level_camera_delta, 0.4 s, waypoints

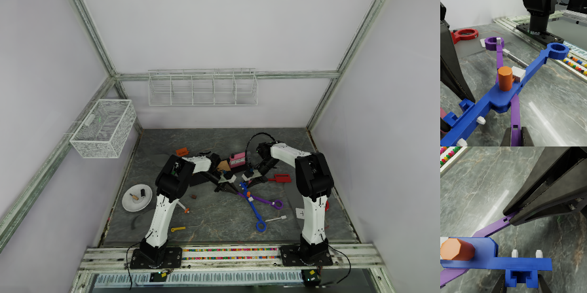R 142 801 419, -61 70 -38, -52 1 85, 26. L 82 804 381, 83 27 -48, -49 -1 -87, 9. Camera 871, 1 77 64, 100 -1 0

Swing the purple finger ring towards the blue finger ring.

R500499500499501501488 L500500500498500500515
